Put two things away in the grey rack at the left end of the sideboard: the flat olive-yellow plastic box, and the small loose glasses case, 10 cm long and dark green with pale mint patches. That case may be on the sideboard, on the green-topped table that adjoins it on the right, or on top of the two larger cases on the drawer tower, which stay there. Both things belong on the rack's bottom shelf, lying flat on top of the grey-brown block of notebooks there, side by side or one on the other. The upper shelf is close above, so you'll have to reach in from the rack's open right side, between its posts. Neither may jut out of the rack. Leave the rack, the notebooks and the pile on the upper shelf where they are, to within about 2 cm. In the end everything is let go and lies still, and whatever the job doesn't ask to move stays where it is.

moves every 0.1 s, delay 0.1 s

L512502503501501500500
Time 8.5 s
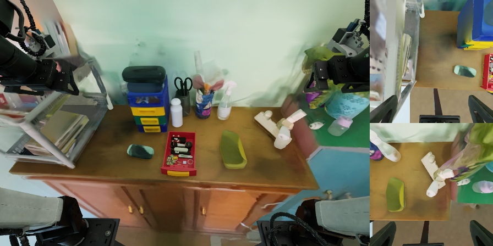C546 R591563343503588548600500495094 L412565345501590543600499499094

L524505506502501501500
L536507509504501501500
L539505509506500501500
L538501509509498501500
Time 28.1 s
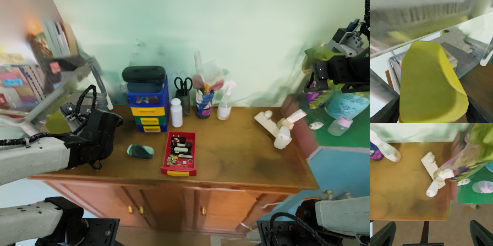C546 R591563343503588548600500495094 L405602344423527558562508578082

L493496511508490498490
L492495508509489499490
L493492505510490500490
L493490505510490501490
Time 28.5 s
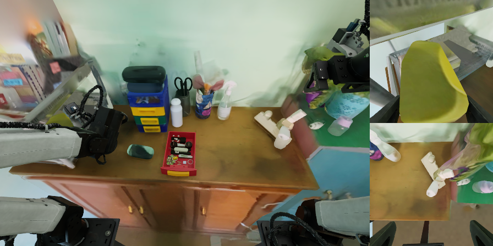C546 R591563343503588548600500495094 L404606347419529552556508583082

L494489503509491501490
L493489503508491502490
L493491502507491502490
L493492499505492503490
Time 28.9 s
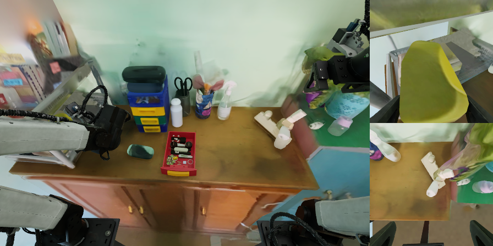C546 R591563343503588548600500495094 L403607349416527548550503586082

L494490497504494503490
L495488496504495503490
L496487496503496503490
L496487497503497504490
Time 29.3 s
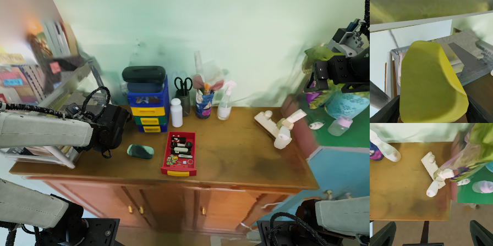C546 R591563343503588548600500495094 L403608350415527546548501588082

L496488497502497504490
L496488496502497504490
L496489496501497504490
L496489496501497504490
L496489496501498504490
L496488496502498504490
L496488496502497504490
L496488496502497504490
L497488496502498504490
L497488496501498503490
L497489496501498503490
L497488496502498503490
L497488497502498503490
L497488496501498503490
L497488496501498503490
L497488496501498503490
L497488497502498503490
L497488497502498503490
L497488497502498503490
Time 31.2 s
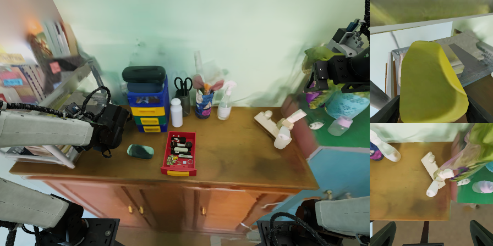C546 R591563343503588548600500495094 L402607350415526545547501588082

L497489497502498503490
L497489497502498503490
L497489497502498503490
L498489497502498502490
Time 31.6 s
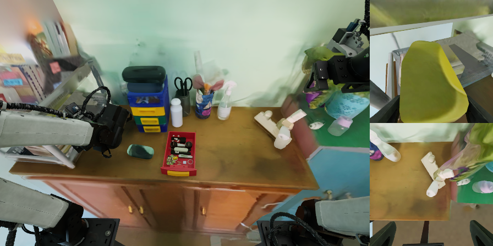C546 R591563343503588548600500495094 L402607350414526545547501588082

L498490497502498502490
R488504503499496500486 L496491498502497502490
R477507506499491500486 L495493499502496503490
R465512509498487500492 L493495500502495503490
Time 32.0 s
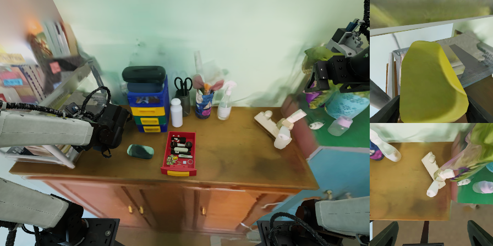C546 R588564343501588547600500499081 L402607350414526544546501589082

R461515510498486500500 L493497500502495504490
R460515512499486500500 L493498500502495503490
R475510511500492500500 L495495500503496503490
R475511511500492500500 L495495501504496503490
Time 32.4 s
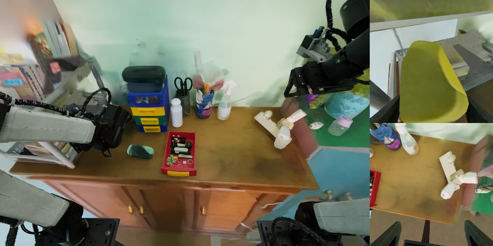C546 R575568345492589544598501518081 L400609349412525541543504590082

R471513512499491500500 L494495502504495503490
R461517513498487500500 L493497503504494503490
R470514512499491500500 L495495503505495502490
R471514511499492500500 L495495502505495503490
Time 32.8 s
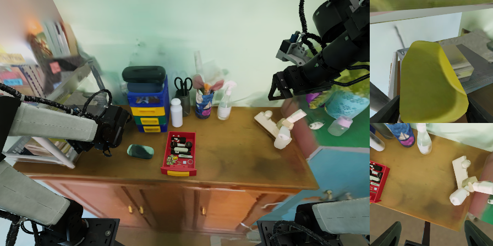C546 R565571347486590541595501530081 L399611350411524538540504592082

R468514510500491500500 L494496501504495503490
R460517510499488500500 L493498501503494504490
R471515509499492500500 L494496501504495503490
R471515510499492500500 L495495501504496503490
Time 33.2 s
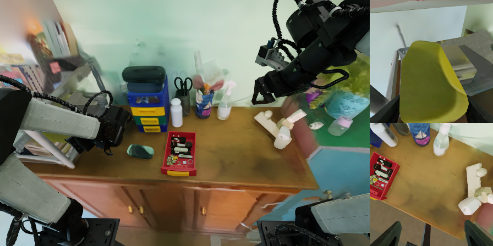C546 R554575348482591538591501542081 L397612351409523534536503593082

R467516509500491501500 L494495501503495503490
R458519508499488501500 L493497501503495504490
R468516507499491500500 L494496501503496504490
R468515507500492501500 L494496499502496504490
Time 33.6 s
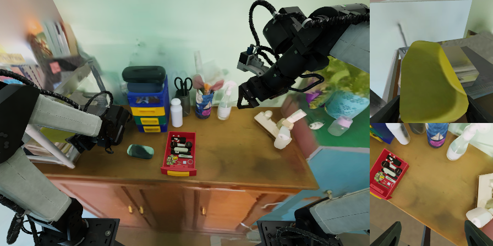C546 R544579349478591534585501552081 L396613352408523532533502594082

R465516506500491501500 L494496500502496503490
R457519505500488501500 L493497500502495503490
R466517505499491501500 L494496500502496503490
R467518505499491501500 L494495500502496503490
